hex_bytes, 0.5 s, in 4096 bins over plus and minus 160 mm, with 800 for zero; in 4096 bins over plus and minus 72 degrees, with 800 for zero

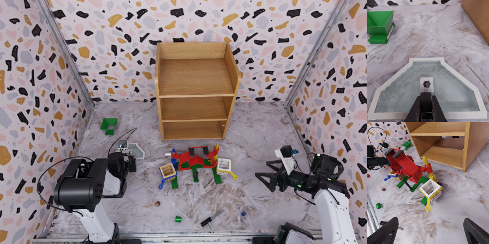R 312 699 359, -71 43 56, 70 29 66, 86. L -242 853 503, -2 49 87, 100 1 2, 12. Camera 883, 1 77 64, 100 -2 0

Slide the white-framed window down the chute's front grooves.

8098028088058097F70B18057FF804800800800FFF
